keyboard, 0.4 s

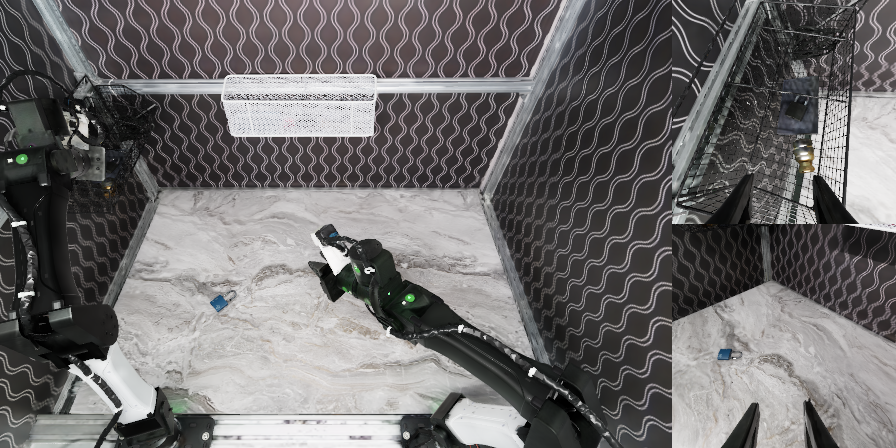R -38 633 410, -65 40 64, 70 0 71, 32. L -529 487 564, -41 58 70, 91 35 23, 45. Camera 892, 0 78 63, 100 0 0

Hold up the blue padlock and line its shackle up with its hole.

L> d67 r10 s42 i6 l13 z5
